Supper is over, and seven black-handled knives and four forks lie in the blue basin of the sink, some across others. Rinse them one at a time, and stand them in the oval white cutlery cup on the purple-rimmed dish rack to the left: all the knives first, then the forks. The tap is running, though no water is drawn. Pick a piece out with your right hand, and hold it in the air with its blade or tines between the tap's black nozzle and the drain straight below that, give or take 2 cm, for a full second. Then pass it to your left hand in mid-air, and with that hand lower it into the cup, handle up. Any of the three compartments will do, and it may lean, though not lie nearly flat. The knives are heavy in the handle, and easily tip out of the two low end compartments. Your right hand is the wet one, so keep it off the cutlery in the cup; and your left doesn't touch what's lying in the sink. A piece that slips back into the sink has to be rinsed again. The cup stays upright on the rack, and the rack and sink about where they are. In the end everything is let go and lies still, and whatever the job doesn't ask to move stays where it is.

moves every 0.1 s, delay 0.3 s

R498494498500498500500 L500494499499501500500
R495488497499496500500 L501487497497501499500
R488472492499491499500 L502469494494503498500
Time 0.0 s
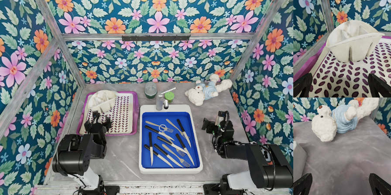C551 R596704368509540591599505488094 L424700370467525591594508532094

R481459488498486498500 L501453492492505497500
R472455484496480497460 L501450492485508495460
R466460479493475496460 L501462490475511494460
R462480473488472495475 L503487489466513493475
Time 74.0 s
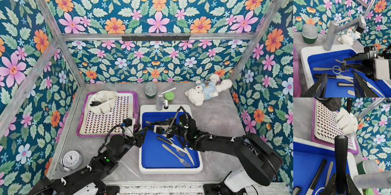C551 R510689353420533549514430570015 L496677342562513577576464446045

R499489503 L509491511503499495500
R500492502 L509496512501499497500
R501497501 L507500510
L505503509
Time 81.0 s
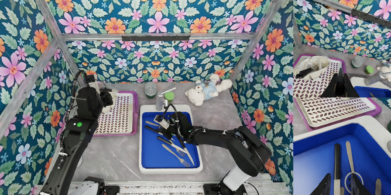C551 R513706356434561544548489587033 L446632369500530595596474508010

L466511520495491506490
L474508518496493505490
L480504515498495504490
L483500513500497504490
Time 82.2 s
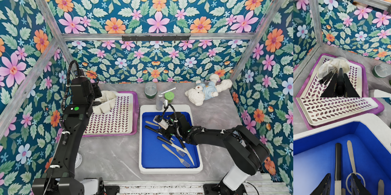C551 R513708356435562543547489587033 L429640380482539590595482526010

L492498509501498502490
L494498507
L495497506
L496494504
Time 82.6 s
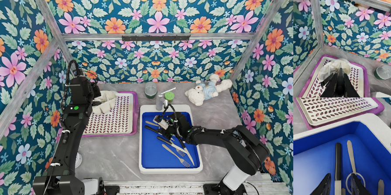C551 R513708356435562543547489587033 L428640381481538590595483527010

L496494504
L496494504
L496495504
L498496503
L499497501
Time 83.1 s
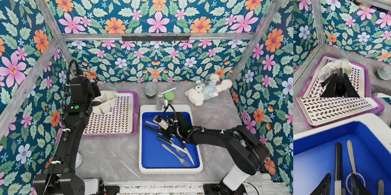C551 R513708356435562543547489587033 L427641382480539590595483528010

hold
hold
hold
hold
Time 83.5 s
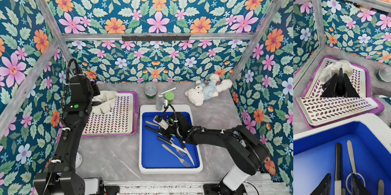C551 R513708356435562543547489587033 L426640382479537590595484528010

R499502500 L500506501499501500490
R499504500500499500500 L499512503498501499490
R498509500 L498527507495501499490
R497512500500498501500 L499542510492502498490
R497510500 L501543508492502498490
R498512498 L501548507491503497490
R499514497 L501546508492503497490
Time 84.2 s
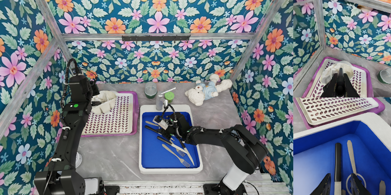C551 R512709356435562543547489587033 L425641384478538590594485529010

R500516496 L501543508492503497490
R502518494 L502544509492503497490
R503517493 L504540507494503497490
R502514493 L503536506495503497490
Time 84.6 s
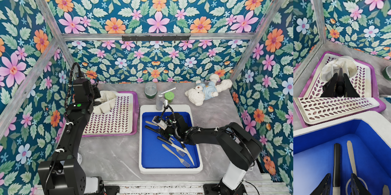C551 R511712358434561544547488587033 L423653387479545587594486530010

R502512493 L503530504496503498490
R503511493 L503526504497502498490
R503510493 L504523503497502498490
R503511492 L505523502497502498490
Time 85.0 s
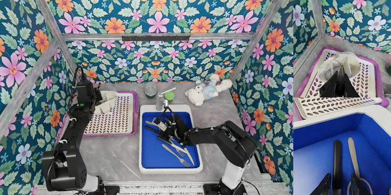C551 R511716358434561544547488587033 L423663390481550584594486530010

R503511492 L505522502497502498490
R504511492 L505522501497502498490
R504510492 L505520500497502498490
R504510491 L505520500497502498490
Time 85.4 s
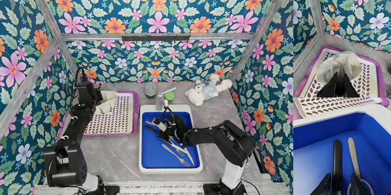C551 R511717358434560544548488587033 L423666391481550584594486530010

R504510491 L505521500497502498490
R504510491 L505520499497502498490
R504510492498498498500 L505518497497502499490
R503509492498498499500 L505516496497502499490
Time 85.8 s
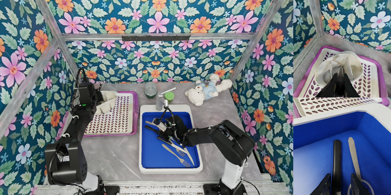C551 R511717358434560545547488587033 L423669393481550585594485530010

R504509492 L505514496497502499490
R503507493 L505514496497502498490
R502504495 L505514496497501498490
R502504496 L505512497497501499490
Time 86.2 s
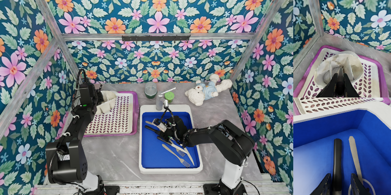C551 R511718357434560544547488587033 L423670393481550585594485529010

R502504497 L504507498
R502504498 L502504499
R502504498 L501504499
R502504498 L501503499
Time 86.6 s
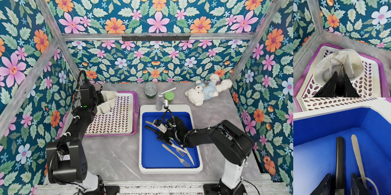C551 R511719356433560543546488588033 L423672392482552584595485529010

R502504498 L501502499
R502504498 L500502499
R502504498 L500502499
R502504498
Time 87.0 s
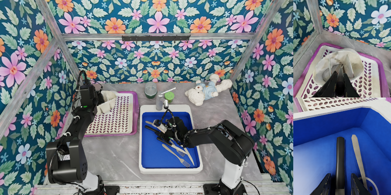C551 R511719356433560543546488588033 L423673392483552584595485528010

R502503498 L500502499
R502503498 L500502499
R502503498
R502503498 L500502499
R502503498
R502503498
R502503499499501498467 L500501500499500500515
R502503498499501498466 L500501500499500500515
R502502501500501498485 L500501500499500500513
R502502501500501498485
R502502501500501499485 L500497501
R502501502 L500496501
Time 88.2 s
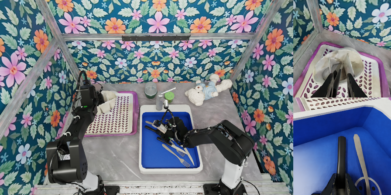C551 R511719356432560541545489589015 L424674392483553583595485529024

R502496502 L500496501
R503492502 L500496501
R504479503 L500496501
R505467503 L500496501
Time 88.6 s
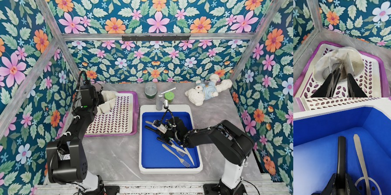C551 R511719356432560541545489589015 L424674392483554583595485529024

R503455501505495504490 L500497501
R499444501509490509490 L500496501
R493442501515484515490 L500493499
R489445498518480519490 L501490496
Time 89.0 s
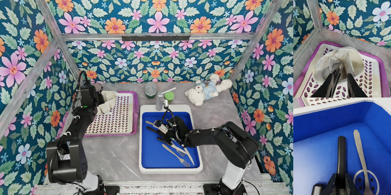C551 R514718353436566540545490589015 L424674392483554583595485529024

R485453495520476521490 L504482489502500499500
R482454497522475523490 L507475481
R479448503525475525490 L516471472505502497500
R478447506526476525490 L523474465506504494500
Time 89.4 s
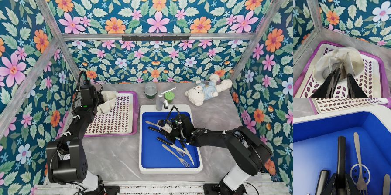C551 R518712350430563535536489593015 L424674392483554582595485529024

R480453506523479522490 L523487467504504494500
R483456504522480521490 L526501467502505492500
R484457504522481520490 L529507468501505491500
R486458505522481520490 L532508466502506490500
